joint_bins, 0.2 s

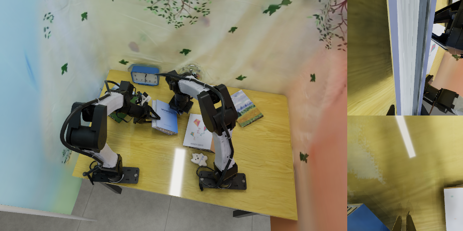R joints 31 117 83 -58 0 56, 315 -38 32, -3 -1 -100, -42 -91 2, 4. L joints -5 91 47 -41 54 -14, 242 72 91, -2 -80 -60, 12 -59 80, 23. Camera -199 -29 952, 48 2 -88, 5 -100 0

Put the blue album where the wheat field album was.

123 109 122 123 132 120 6 128 126 137 115 129 132 0
